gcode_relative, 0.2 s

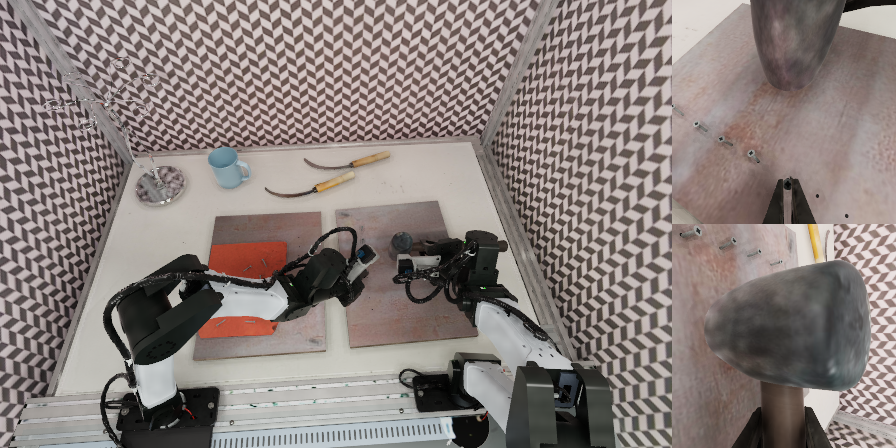R 303 -269 108, 78 32 -54, 58 -4 82, 24. L 263 -121 63, 44 -70 -56, -86 -50 -6, 5. Camera -97 -43 847, 54 -2 -84, -5 -100 -1

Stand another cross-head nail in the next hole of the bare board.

T1 G91 G1 X0.0 Y0.0 Z0.0 A0.0 B0.0 C0.0 S0.0
T2 G91 G1 X0.4 Y-1.9 Z-0.9 A0.1 B0.0 C0.1 S0.0
